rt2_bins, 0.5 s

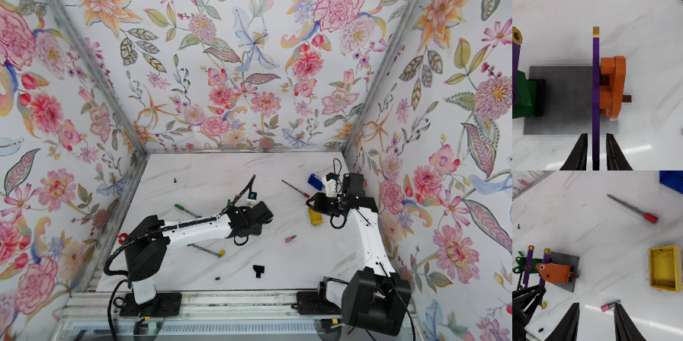R 299 -278 189, 50 44 -75, 0 -86 -50, 34. L 274 -43 102, 53 -10 -84, -18 -98 0, 19. Camera -120 -61 901, 64 0 -77, -1 -100 0

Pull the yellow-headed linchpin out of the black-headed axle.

0 128 128 128 128 128 128 161 115 130 146 128 128 128 200
